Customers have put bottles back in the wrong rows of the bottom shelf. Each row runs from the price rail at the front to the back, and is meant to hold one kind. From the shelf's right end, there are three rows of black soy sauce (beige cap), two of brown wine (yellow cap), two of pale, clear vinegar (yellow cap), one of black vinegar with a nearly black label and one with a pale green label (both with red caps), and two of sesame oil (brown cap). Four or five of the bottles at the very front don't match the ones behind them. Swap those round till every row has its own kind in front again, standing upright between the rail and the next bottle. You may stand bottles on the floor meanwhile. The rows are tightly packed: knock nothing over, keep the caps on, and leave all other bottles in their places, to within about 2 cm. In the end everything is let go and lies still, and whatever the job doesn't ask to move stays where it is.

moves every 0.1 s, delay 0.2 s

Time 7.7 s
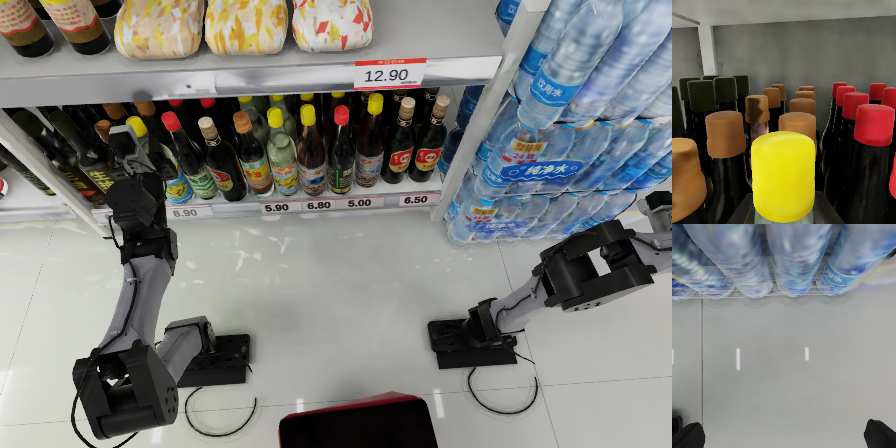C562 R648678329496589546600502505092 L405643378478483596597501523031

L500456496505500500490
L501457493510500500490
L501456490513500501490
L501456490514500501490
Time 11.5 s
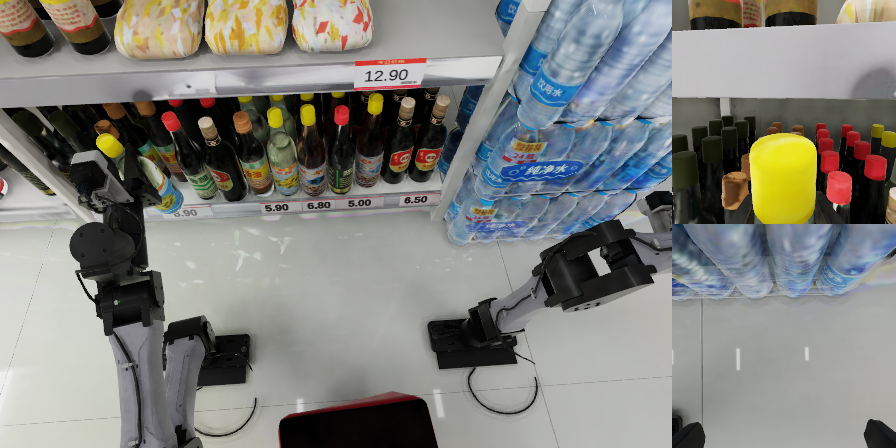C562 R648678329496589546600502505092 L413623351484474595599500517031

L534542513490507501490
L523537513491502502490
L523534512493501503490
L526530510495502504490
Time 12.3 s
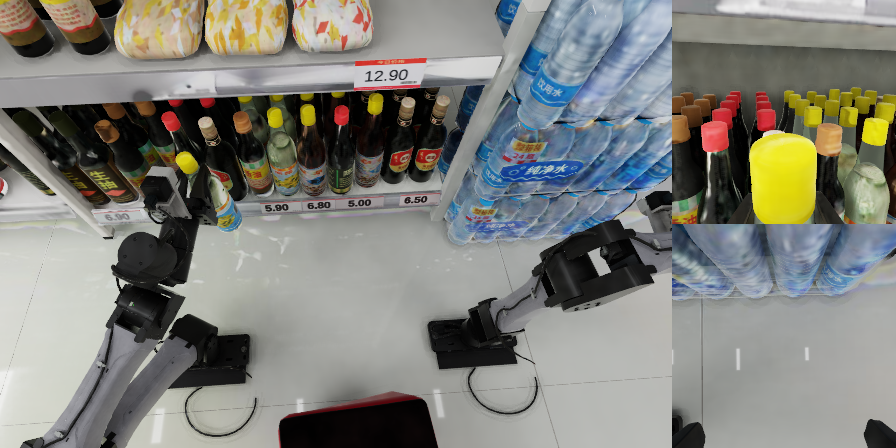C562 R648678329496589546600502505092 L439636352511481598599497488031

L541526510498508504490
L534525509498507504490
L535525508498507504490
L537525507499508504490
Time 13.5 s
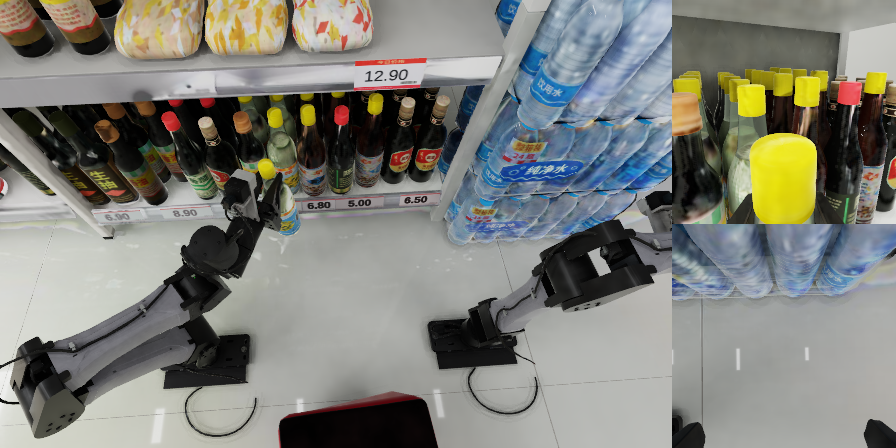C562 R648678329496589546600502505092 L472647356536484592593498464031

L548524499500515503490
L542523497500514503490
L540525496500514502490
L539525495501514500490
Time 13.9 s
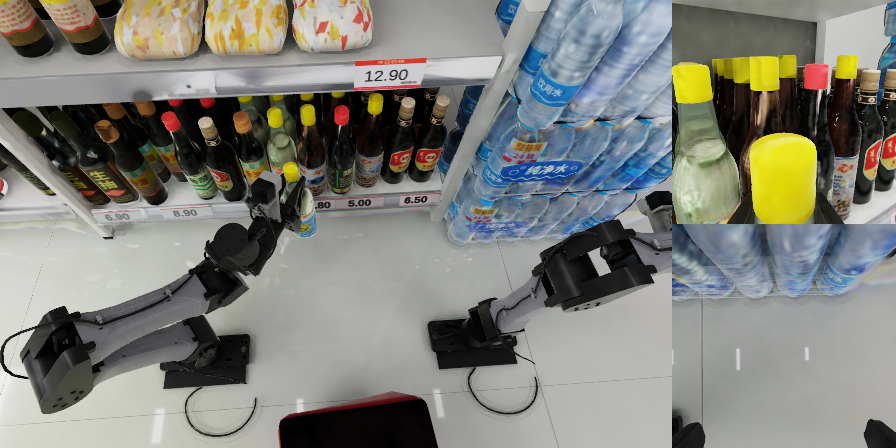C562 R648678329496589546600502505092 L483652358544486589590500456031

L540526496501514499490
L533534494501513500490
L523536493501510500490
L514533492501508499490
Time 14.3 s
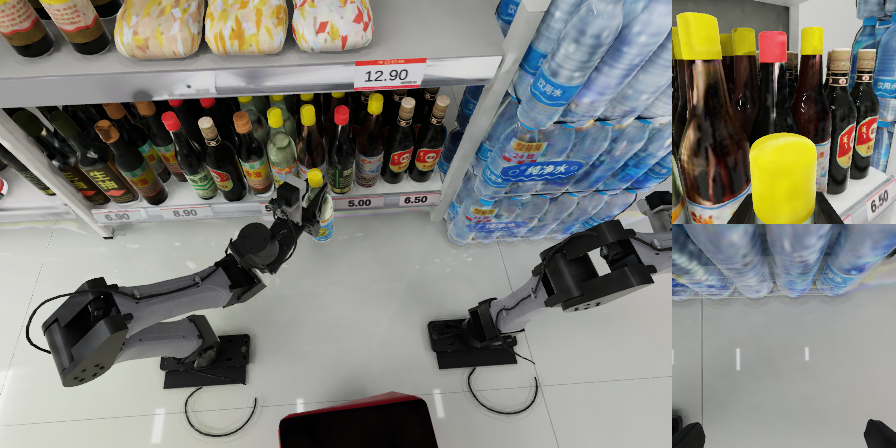C562 R648678329496589546600502505092 L493659359552487585585501448031

L509527491501506500490
L506523491501506500490
L504521491501505500490
L503522492501505500490
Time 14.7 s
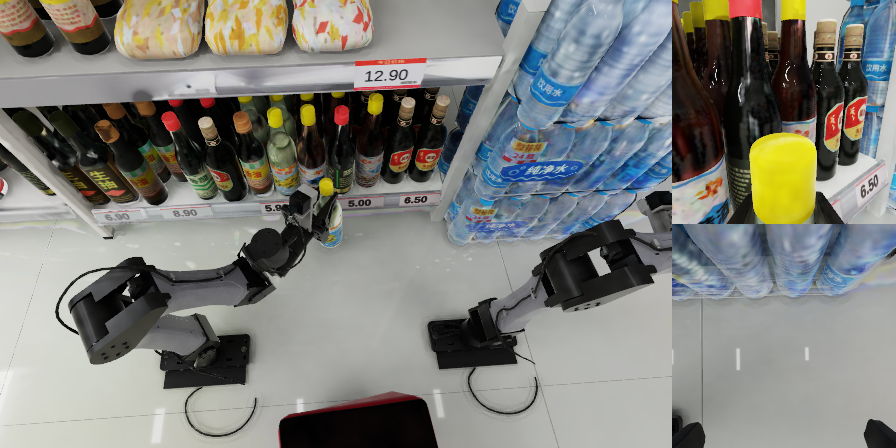C562 R648678329496589546600502505092 L497667359555487582583500445031

L503524492500505502490
L503525492499505502490
L502524492499504503490
L502524492499504503490
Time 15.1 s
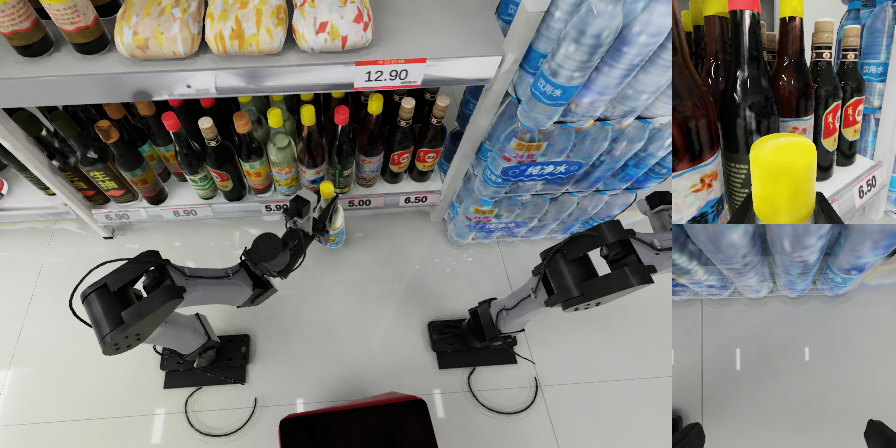C562 R648678329496589546600502505092 L498669359555484582583499444031

L502526492499504503490
L502525492499504503490
L502523492499504504490
L501520491499504504490
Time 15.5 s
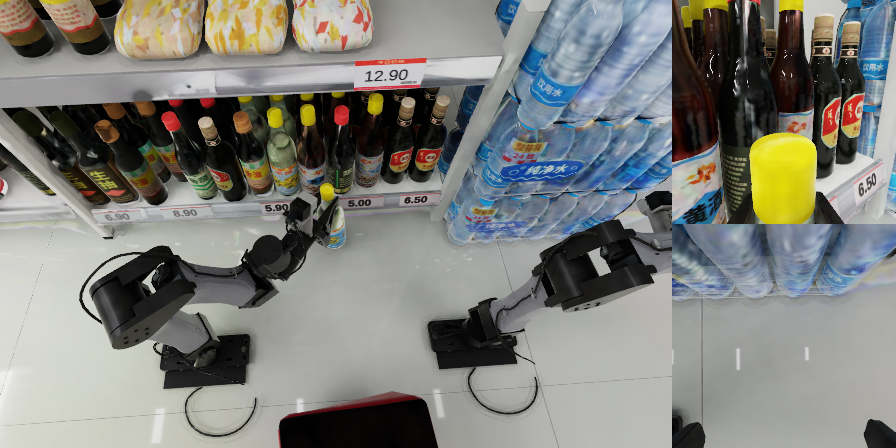C562 R648678329496589546600502505092 L498671359555483582583499444031

L501517491499504503490
L501518492499504504490
L501519492498504504490
L502521492498504505490
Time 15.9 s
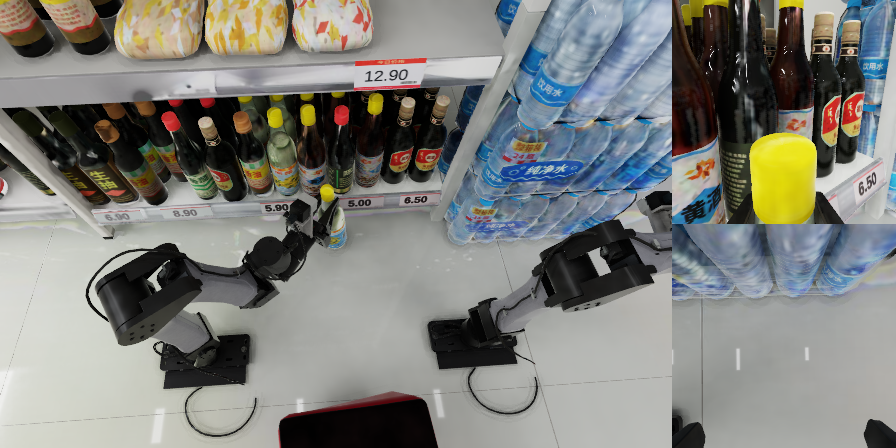C562 R648678329496589546600502505092 L498671359555482582583499444031

L502519493498504505490
L503511495499503503490
L502506496499502502490
L501506498
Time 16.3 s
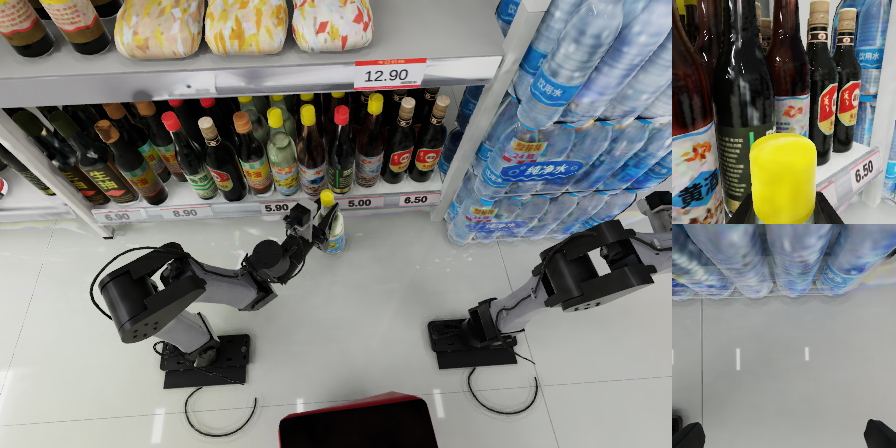C562 R648678329496589546600502505092 L498675358557484580581500442031

L500506499
L500506500
L500506501
L500506501
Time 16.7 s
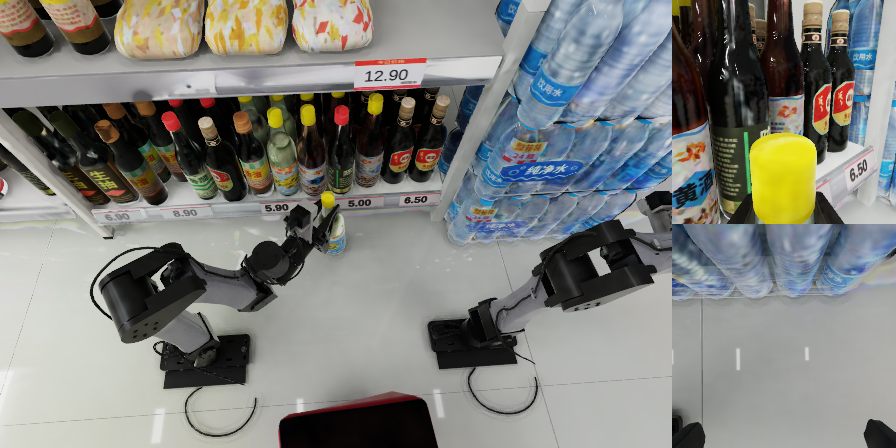C562 R648678329496589546600502505092 L498674357558484579581500441031

L500506501
L500506501
L500506501
L500506501
L500506501
L500506501499500502520
L500506501499500502520
L500506501499500502518
L501515502496499505500
L501518503495499507500
L501519503495499507500
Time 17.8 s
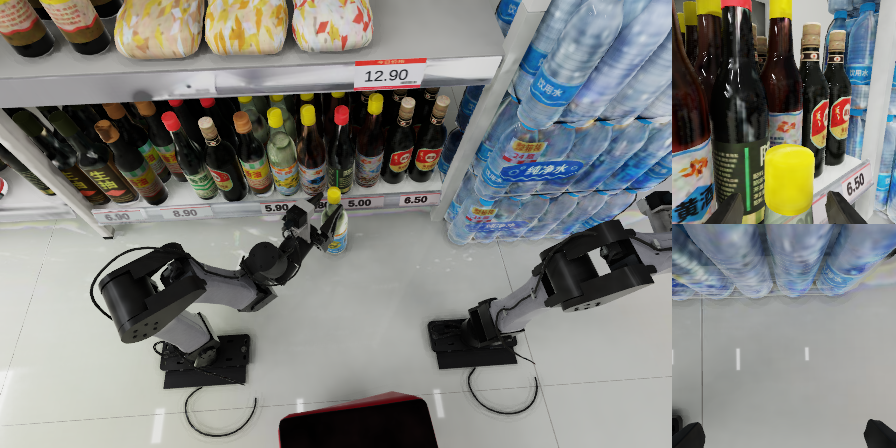C562 R648678329496589546600502505092 L498671356558478578580498440050

L501518503495499507500
L501516502496499506500
L499504500497499504500
L497491497498499503500
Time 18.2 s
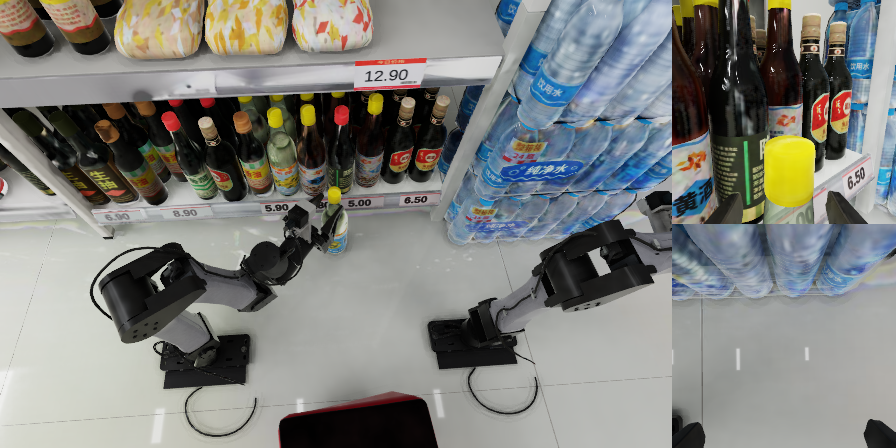C562 R648678329496589546600502505092 L498673357559481579580499440050

L494473493
L492457490
L490451492
L489453494499497501500
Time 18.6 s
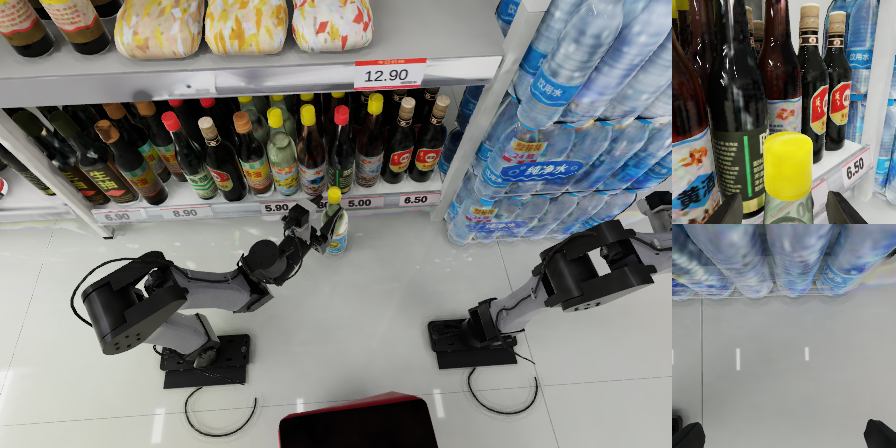C562 R648678329496589546600502505092 L497671355560485579580500440050

L479466502498492502500
L471478508498488503500
L468487513498486504500
L462487517498483503500
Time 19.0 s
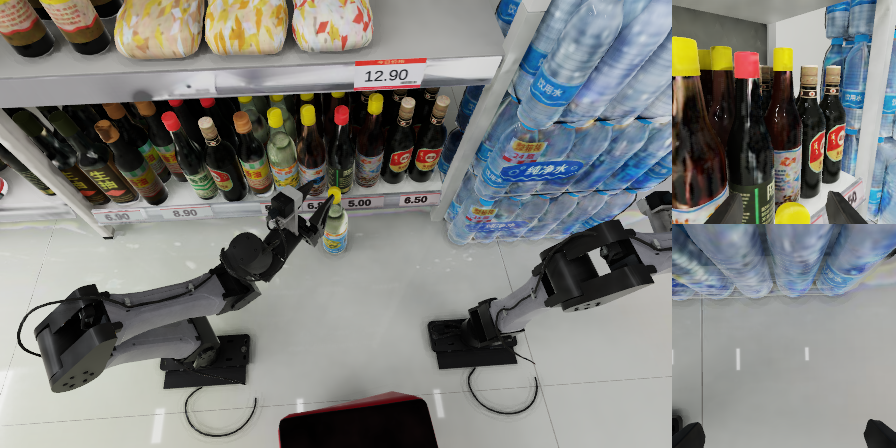C562 R648678329496589546600502505092 L493654352558481579581499441050

L457483519500481502500
L456480519502481500500
L454479519502481500500
L454478518502480500500
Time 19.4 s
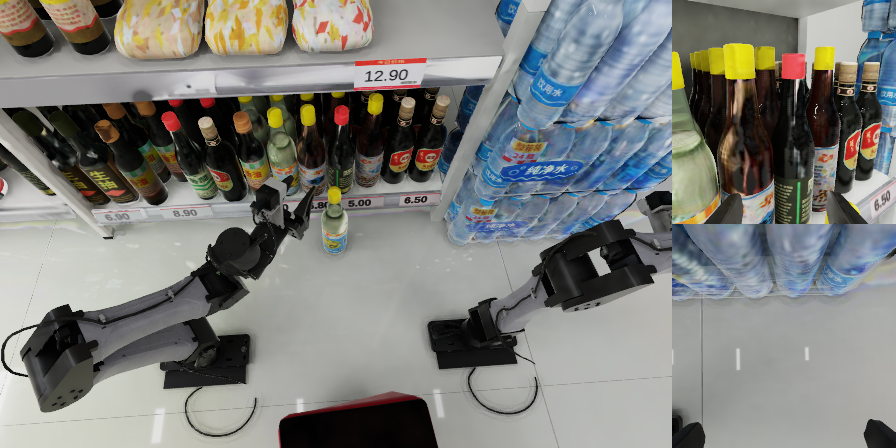C562 R648678329496589546600502505092 L482653356547485587588500452050

L455477516503481499500
L455476517504482499500
L454477519503481500500
L458477517503483500500
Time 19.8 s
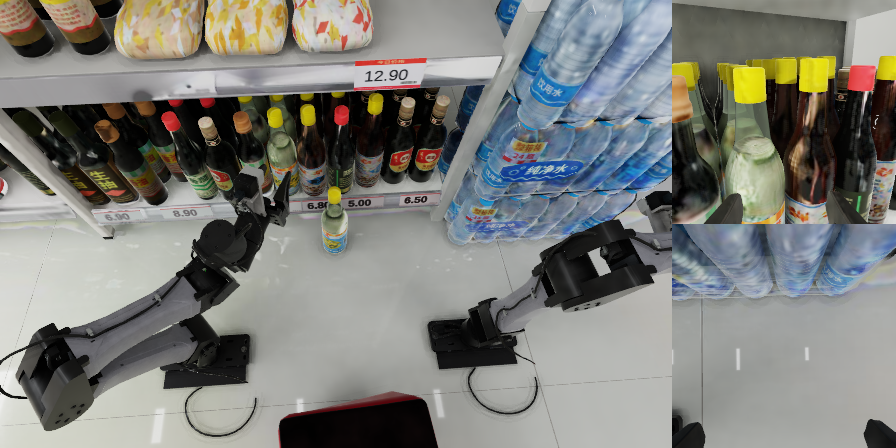C562 R648678329496589546600502505092 L470650361531485594595500468050

L469479522504488499500
L478483526504492499500
L487486522503495499500
L497485520504499499500
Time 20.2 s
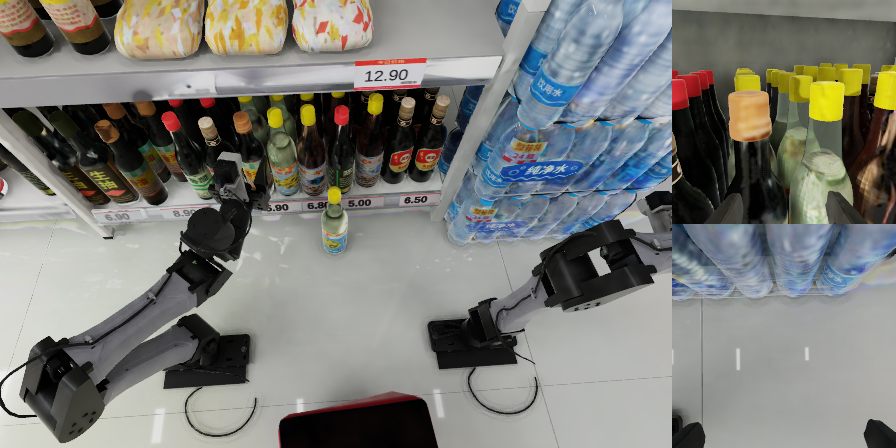C562 R648678329496589546600502505092 L457647368516485598599501484050

L501482517506502498500
L499477517507501496500
L500477513507502496500
L500477510508502495500
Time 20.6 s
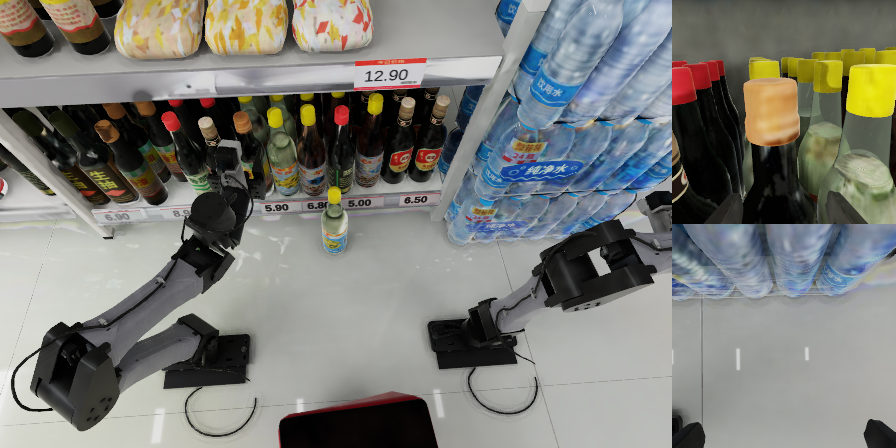C562 R648678329496589546600502505092 L455650376512489599599503488050

L500476509508502495500
L500477509507501495500
L500477509507501496500
L499477509508501496500
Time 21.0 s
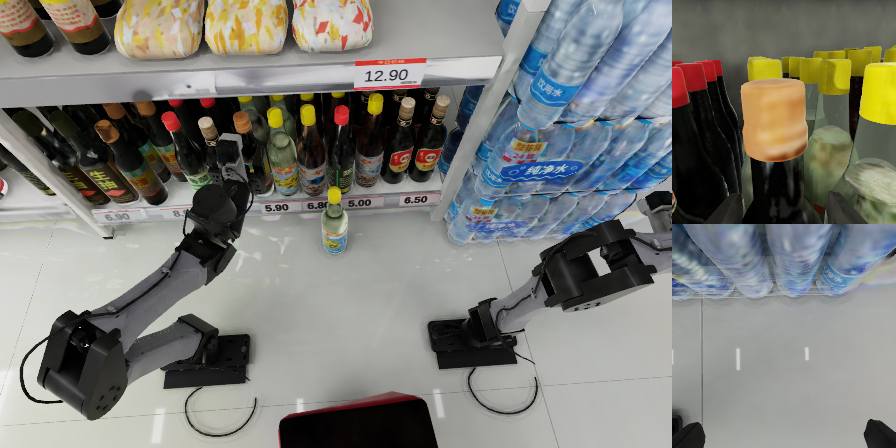C562 R648678329496589546600502505092 L455651379513489599599503487050

L498478509507501496500
L499478507507501496500
L500477503507501495500
L500477502507500495500
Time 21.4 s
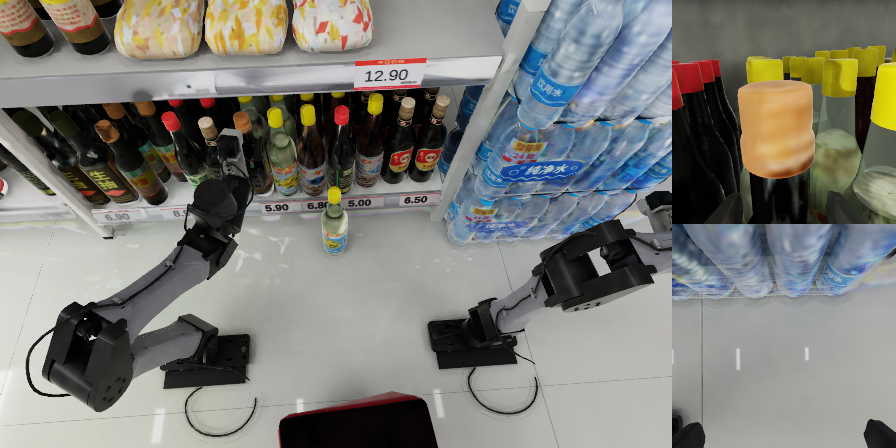C562 R648678329496589546600502505092 L455651382513489599599504487050

L499479501507500496500
L499479501507500496500
L499479501507500496500
L499482501506500497500
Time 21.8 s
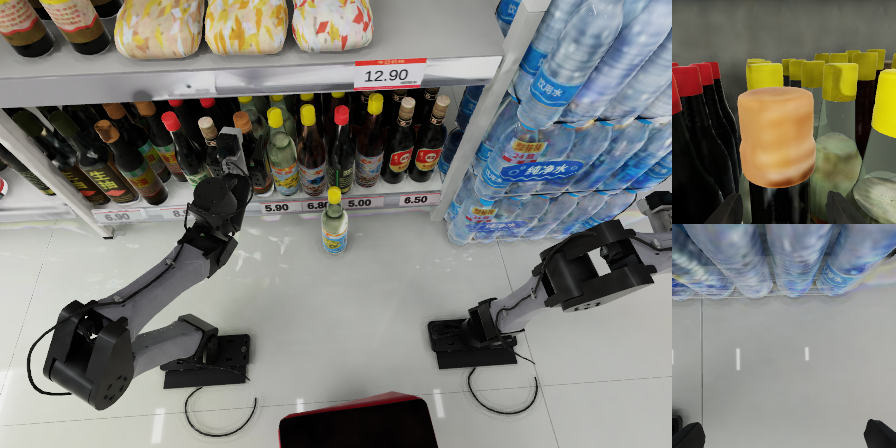C562 R648678329496589546600502505092 L455650382513488598599503487050

L499488501504500498500
L499495500
hold
hold
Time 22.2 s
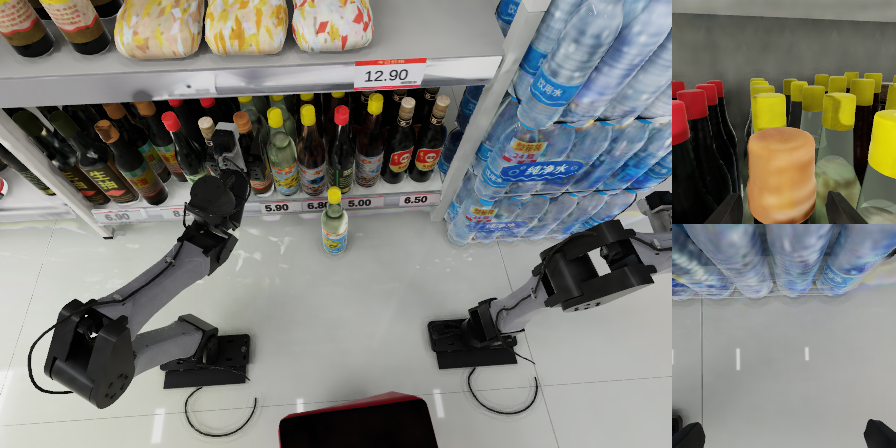C562 R648678329496589546600502505092 L455645382513482597599501487050

L500502501
L500502501
L500502500
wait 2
L500502500499500500460
L500502500499500500460
L500501500499500500469
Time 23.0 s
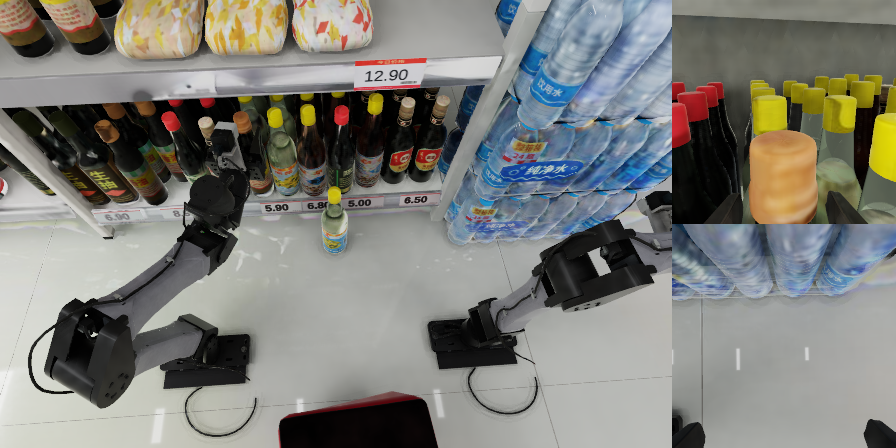C562 R648678329496589546600502505092 L455645383513481597599500487041

L500502500499500500470
L500501500499500500470
L500502500499500500470
hold
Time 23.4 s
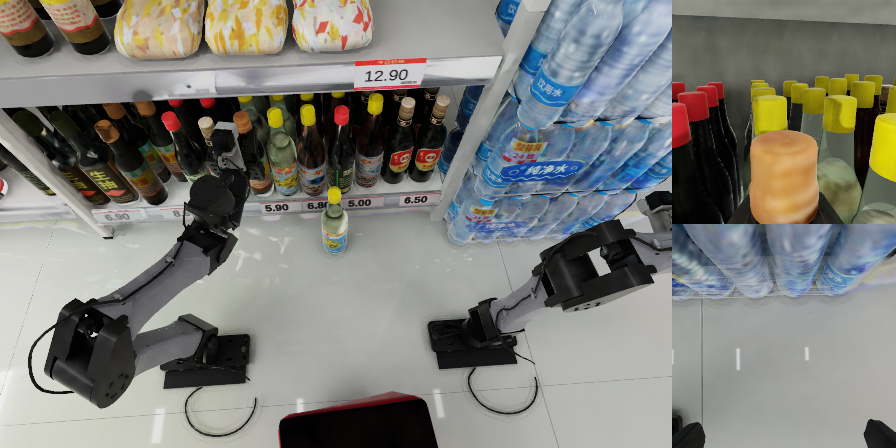C562 R648678329496589546600502505092 L455645383513481597599500487031

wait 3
L501492500
L501483500
L501468500
L501453497
L499454495505500499490
L497454492509500497490
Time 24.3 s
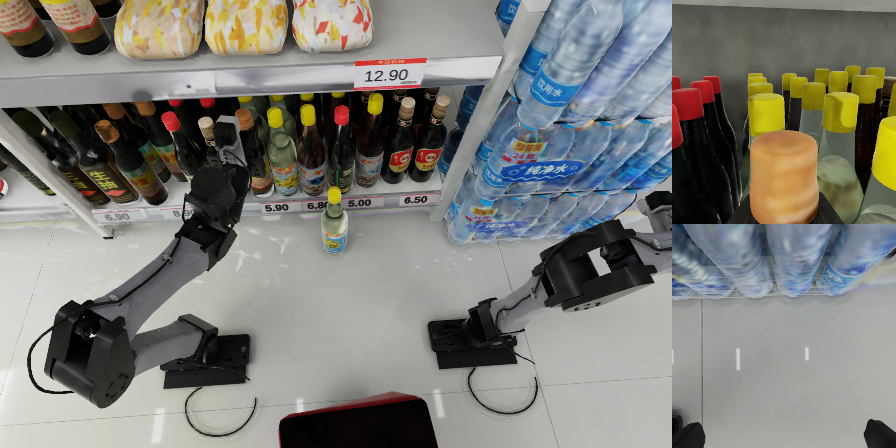C562 R648678329496589546600502505092 L456645384513489598599502487031

L496454490513500495490
L497454489514500495490
L497454489515500494490
L496454489515500494490
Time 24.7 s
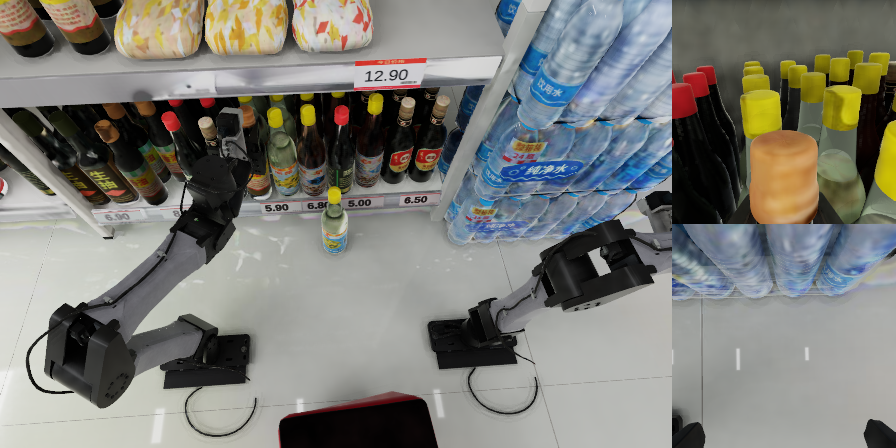C562 R648678329496589546600502505092 L456645385513496599599503487031

L495454490515500494490
L495455490515500494490
L497456492515500494490
L498462493513500495490
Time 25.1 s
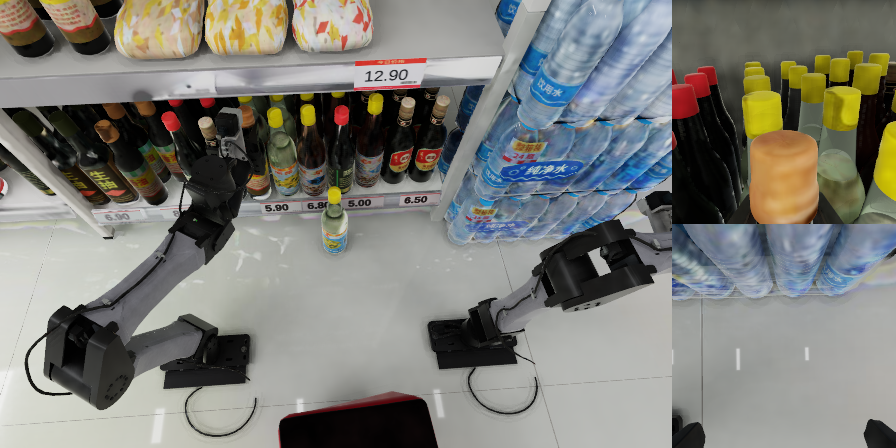C562 R648678329496589546600502505092 L456644385513496599599503487031

L499470496511500496490
L499478497510500497490
L499483498508500497490
L499486498507500497490
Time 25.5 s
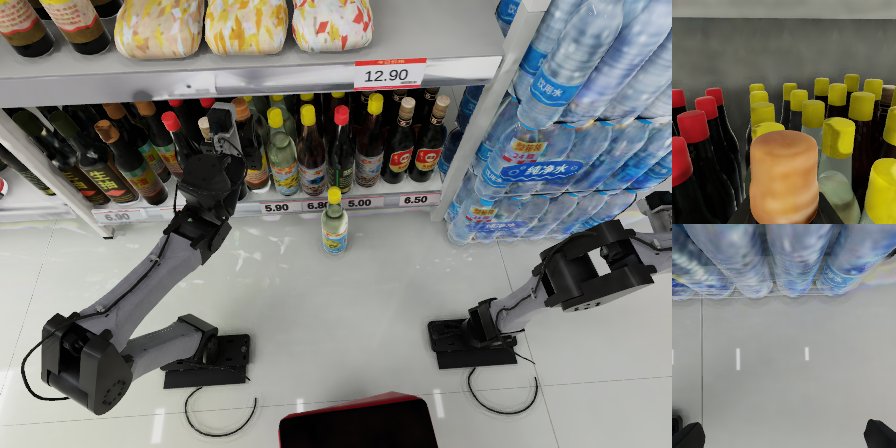C562 R648678329496589546600502505092 L455637383513490599599502487031

L499490499505500498490
L500494500503500498490
hold
L501502501
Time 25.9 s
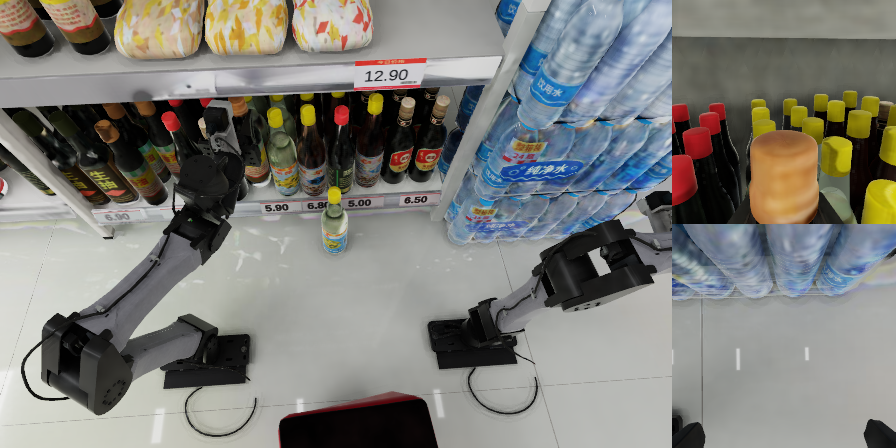C562 R648678329496589546600502505092 L455633383513484598599501487031

L500504501
L500504501
L500504501
L500504501
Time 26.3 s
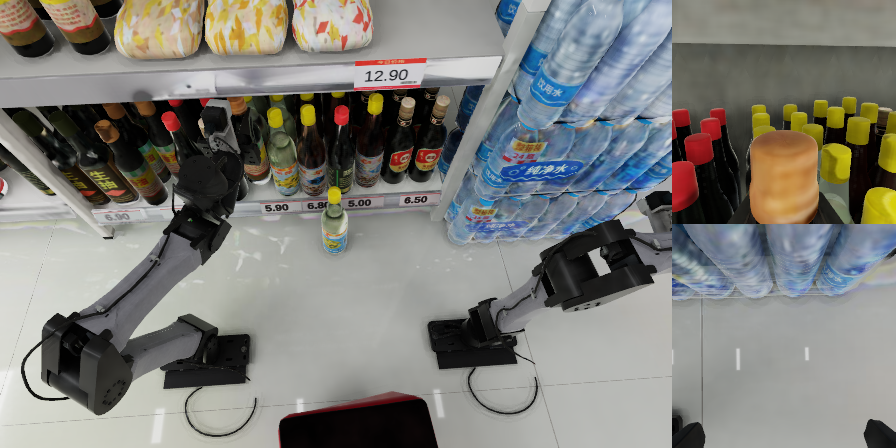C562 R648678329496589546600502505092 L455632383513482598599500487031

L500504501
L500504501
L501504501
L501504501
L501503492
L501502483499502500490
L502501468499503501490
L501502457498504501490
L500505464497503501490
L498510466496501503490
L497517468494500504490
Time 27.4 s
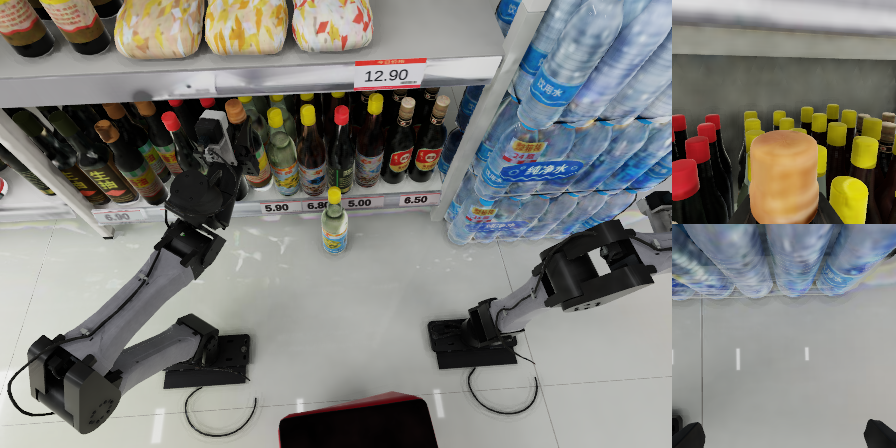C562 R648678329496589546600502505092 L457628373518478596598498482031

L499524474492500506490
L485524480492496506490
L471523487492491507490
L465524490492489507490
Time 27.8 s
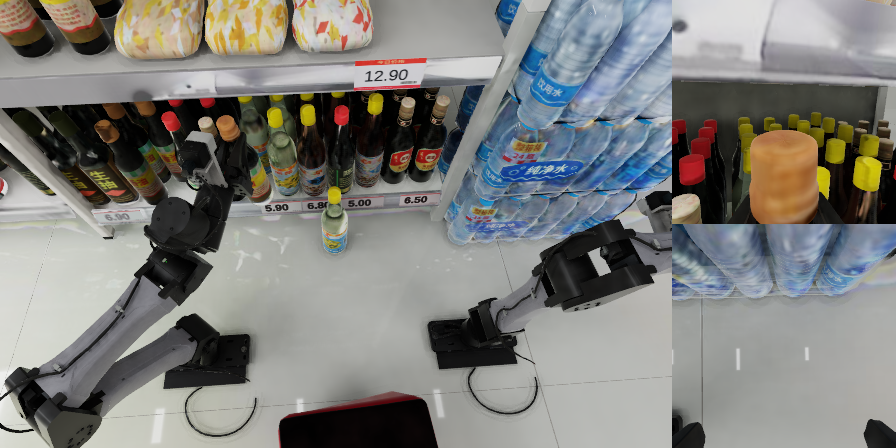C562 R648678329496589546600502505092 L456625361521475595597496478031

L459524496492488507490
L458525501492487507490
L458528505491488507490
L478529506490494506490
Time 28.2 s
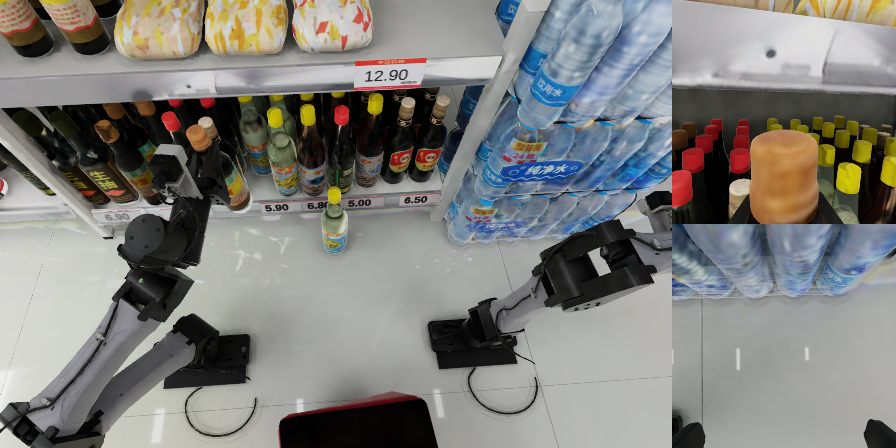C562 R648678329496589546600502505092 L443624355509474596599495489030

L481528507490497505490
L480526506490498504490
L468524505491495503490
L478522504492497502490
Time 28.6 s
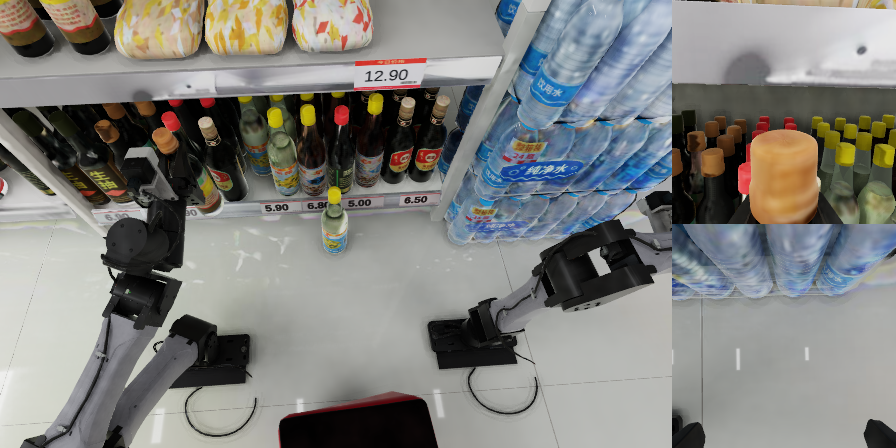C562 R648678329496589546600502505092 L430625355496476597600498504030

L481519504493499501490
L480519506493500500490
L469519506493496500490
L478518506494497500490
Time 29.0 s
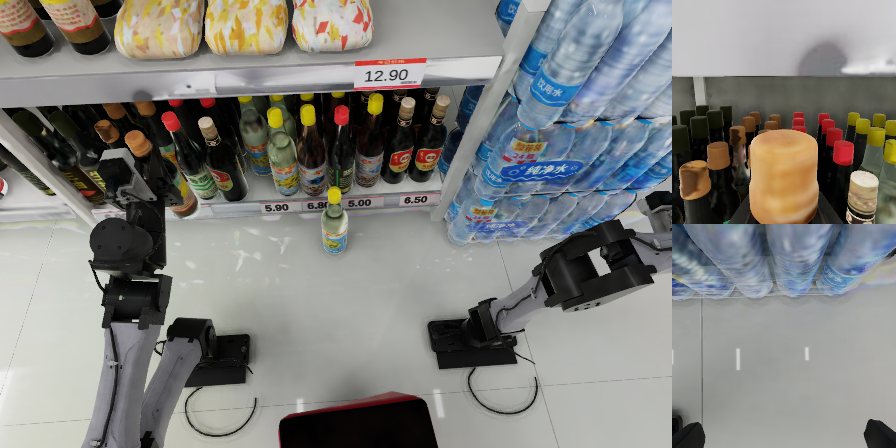C562 R648678329496589546600502505092 L418626354486477596599500514030

L485520520494501499490
L487521533494502498490
L488520531495502498490
L490518533496500498490
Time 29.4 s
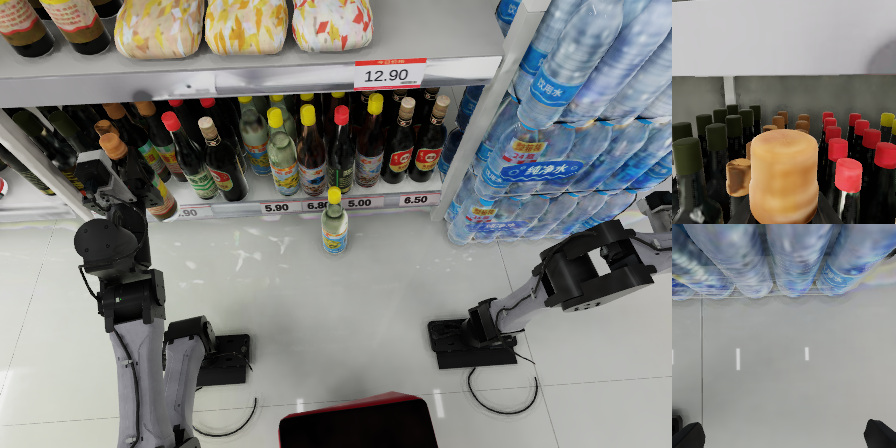C562 R648678329496589546600502505092 L409627354478478595597501522030

L497513532
L499504534
L499503537503501500490
L497502536503500500490
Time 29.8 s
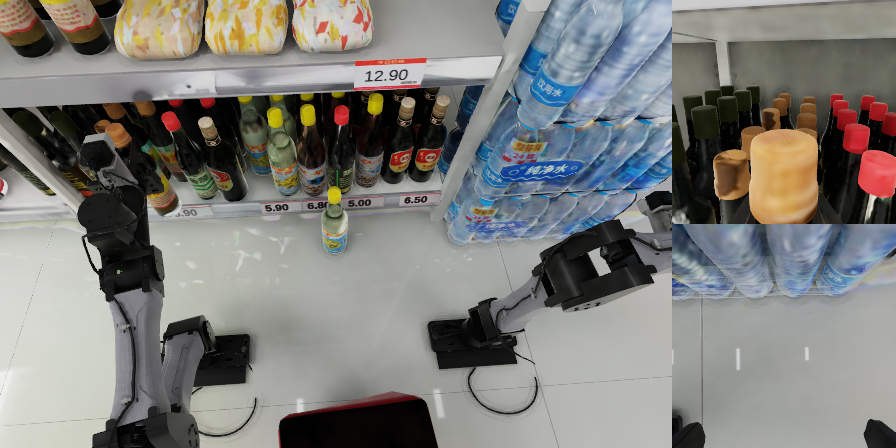C562 R648678329496589546600502505092 L405633365478486596597500522030

L496499533504499500490
L497493521505498501490
L498494510506498501490
L498495503507498501490
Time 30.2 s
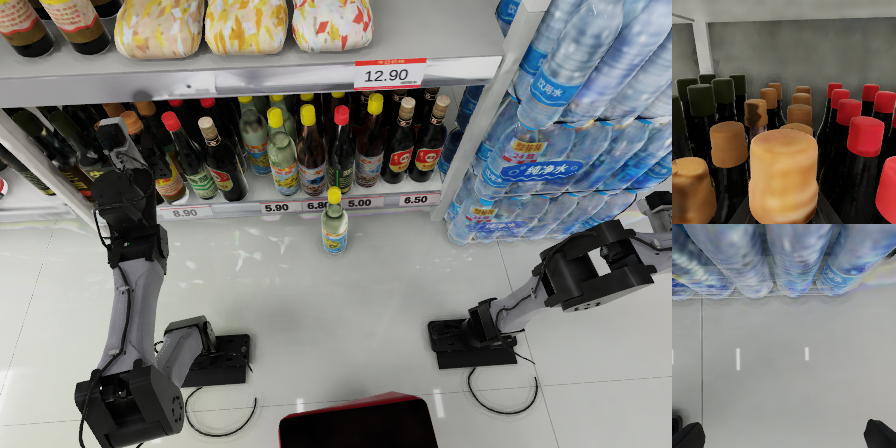C562 R648678329496589546600502505092 L405639377480489597598500520030

L498495501507498501490
L498508501504498500490
L497519502
L497524503498498499490
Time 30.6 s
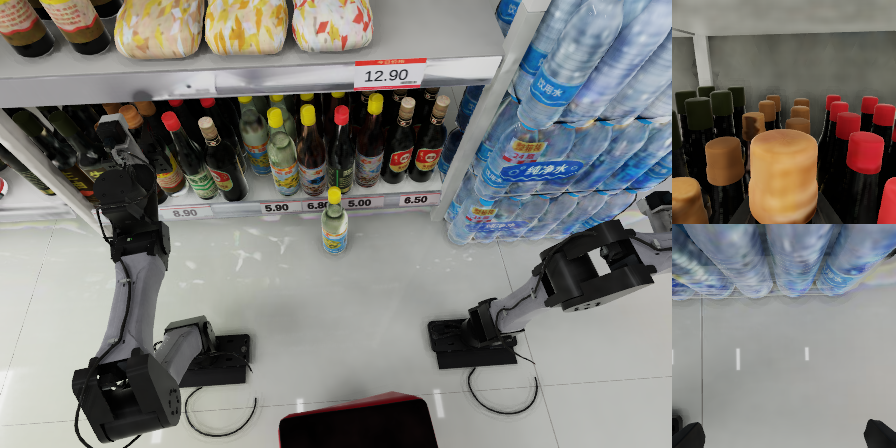C562 R648678329496589546600502505092 L405636378481482597598500520030

L497520504498498499490
L497516503
L498513502
L498515502
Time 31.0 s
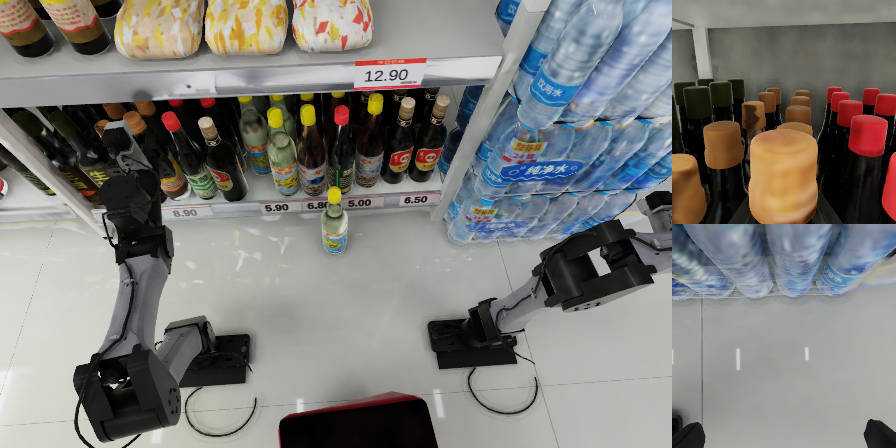C562 R648678329496589546600502505092 L405641378481483597598500520030

L498517502
L498517502
L498514502
L498510502
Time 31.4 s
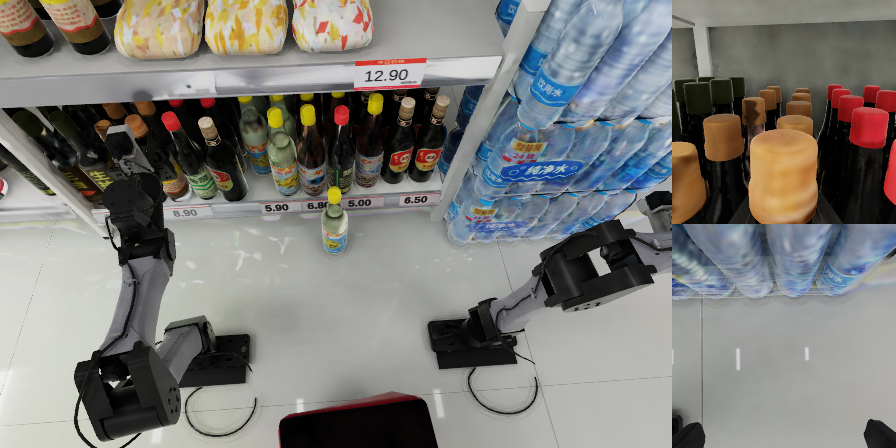C562 R648678329496589546600502505092 L405643378481482596598500520030

L498508502
L498508503
L498508502
L498507502
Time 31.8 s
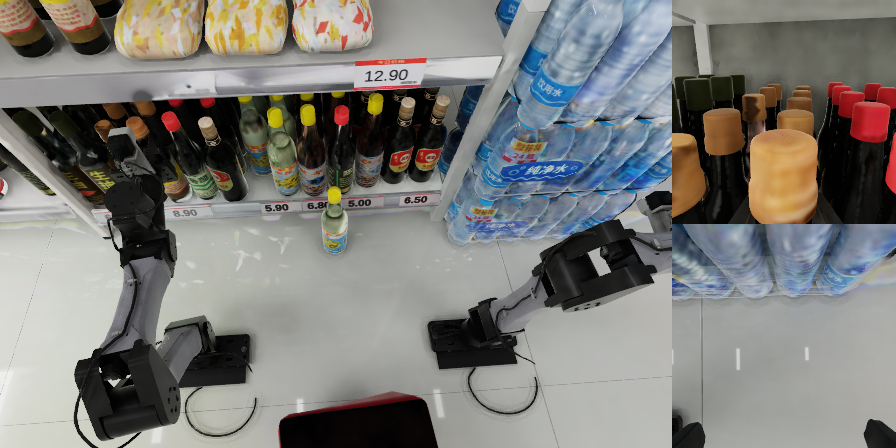C562 R648678329496589546600502505092 L405644378480482596598500520030

L499503500
L500503501
L500503501
L500503501
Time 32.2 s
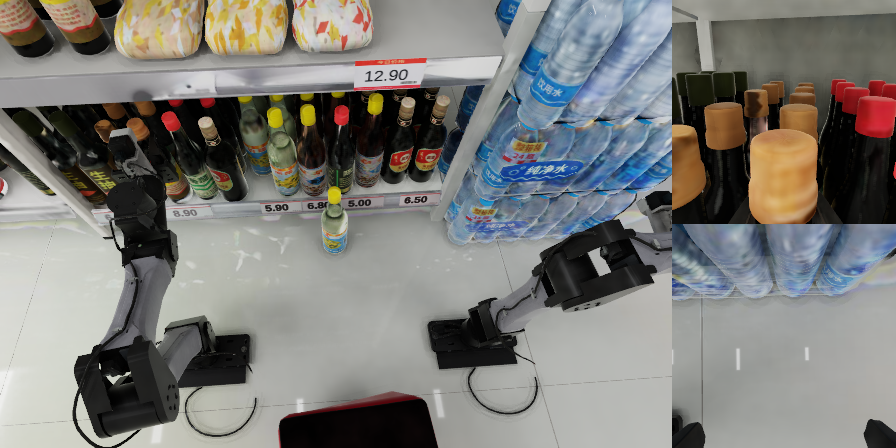C562 R648678329496589546600502505092 L405645378479482596598500522030

L500503500
L500503500
L500503500
L500503500
L500503500
L500503500
L500503501499500500521
L500503501499500500521
L500503500499500500519
L500503500
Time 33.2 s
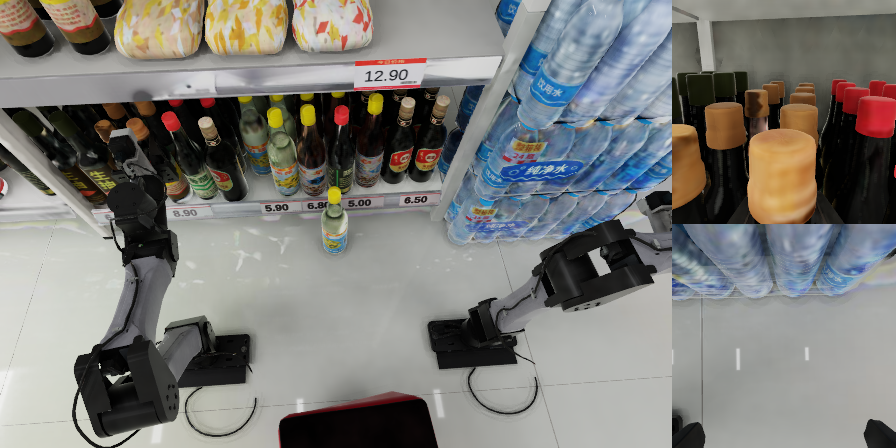C562 R648678329496589546600502505092 L405645378479482596598500522040

L499512502495500499500
L498523506490500498500
L498526507488500498500
L499526507488500498500
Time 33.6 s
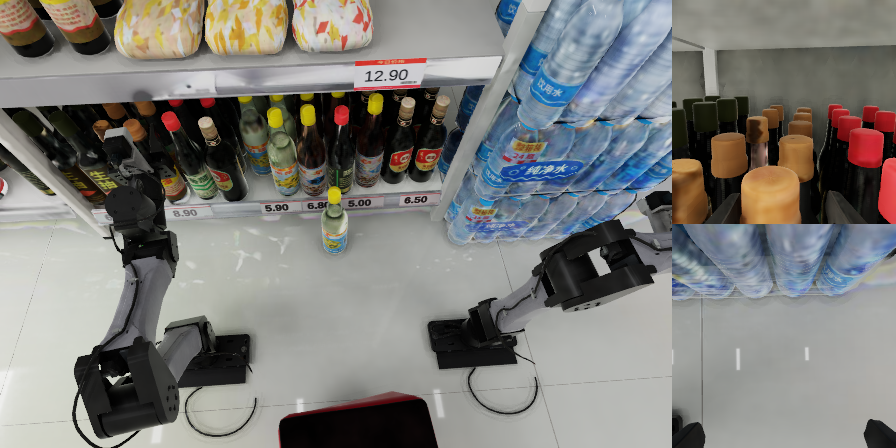C562 R648678329496589546600502505092 L405639377479472594598500521049

L499524498489500498500
L499521487490500498500
L502515472492500498500
L504515463492501498500
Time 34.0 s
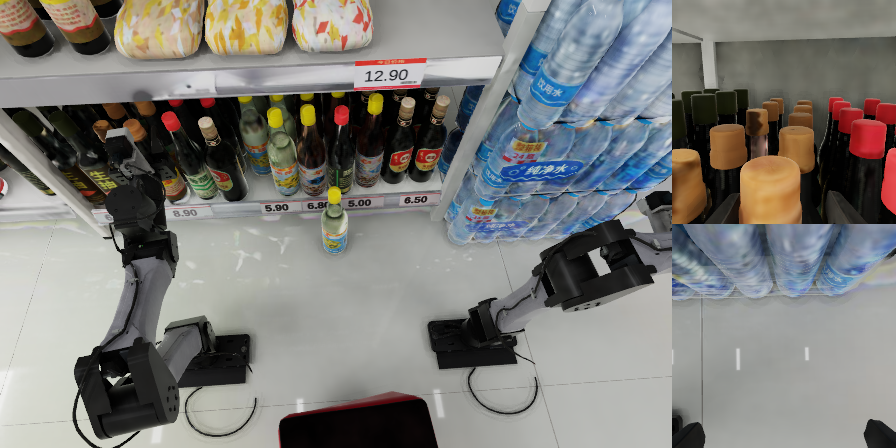C562 R648678329496589546600502505092 L405640376479475595598500521049

L503523474490501498500
L514531485488506498500
L527538492486510498500
L533541493485512498500
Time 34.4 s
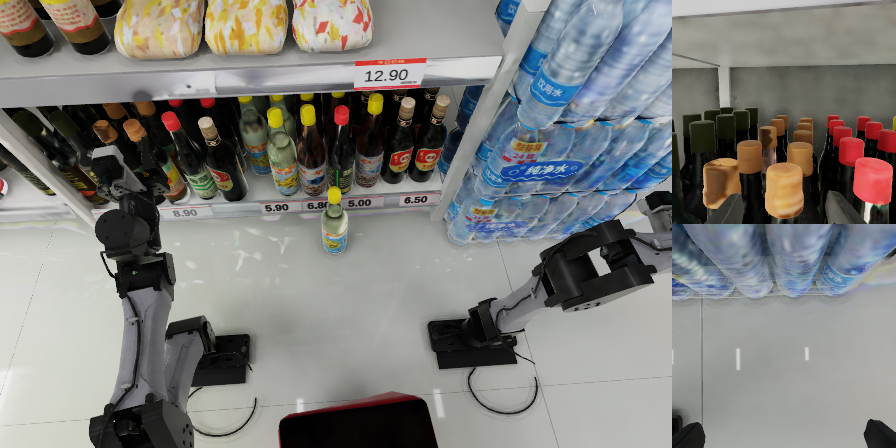C562 R648678329496589546600502505092 L407633363478469593597500523049

L541535492487514498500
L541531492489514499500
L542534495488513500500
L526536501487507500500
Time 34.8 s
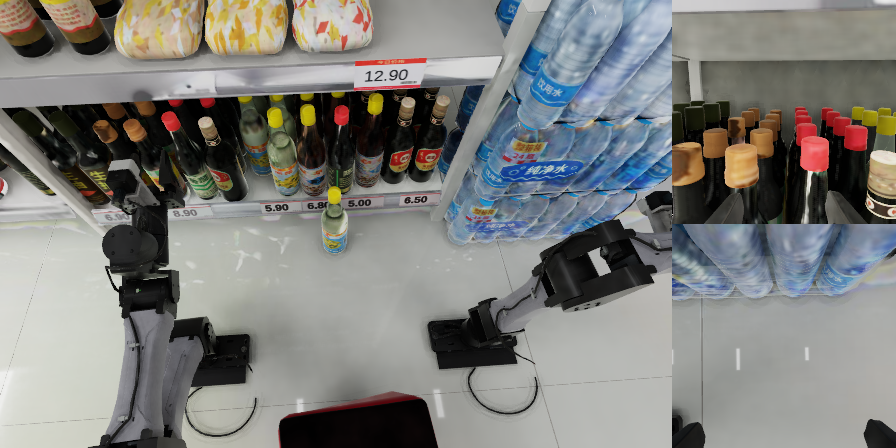C562 R648678329496589546600502505092 L418635358492471595600500508049

L525535500487506501500
L527533498489506502500
L537531495490509503500
L525529498490505503500
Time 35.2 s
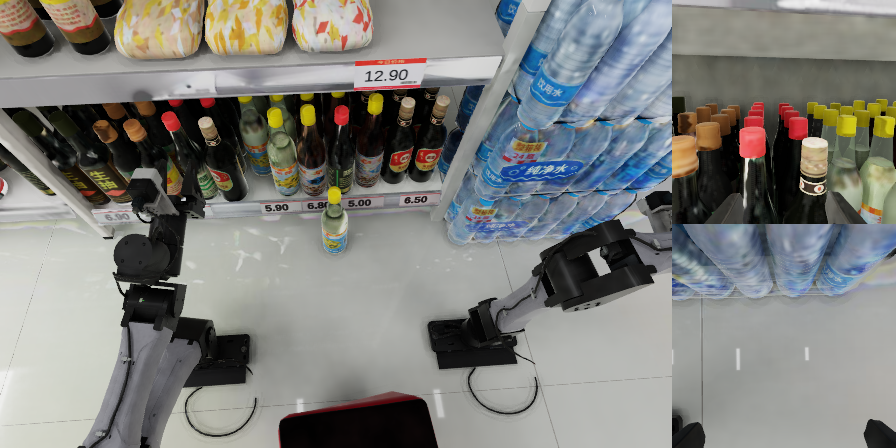C562 R648678329496589546600502505092 L430637355506473596600498494049

L523528499490504504500
L526528497491504504500
L537527494492508505500
L526526497493505505500
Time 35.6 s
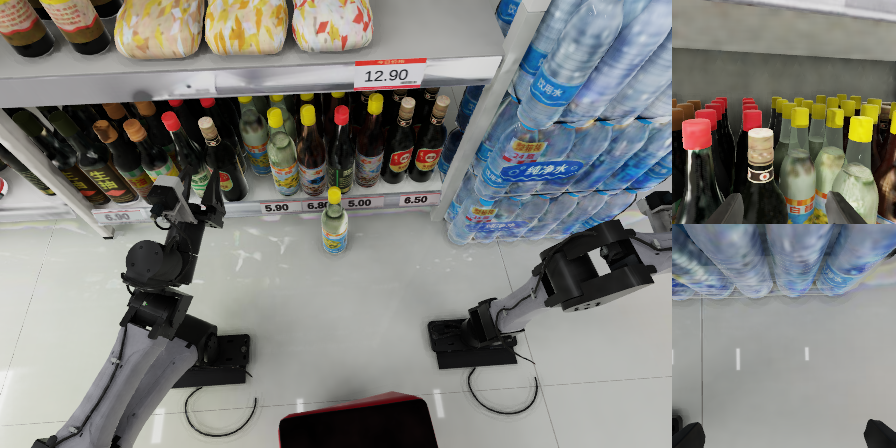C562 R648678329496589546600502505092 L442639352517474595598497481049

L523524498494503505500
L528522498495505505500
L540521494495509505500
L530521499496506506500
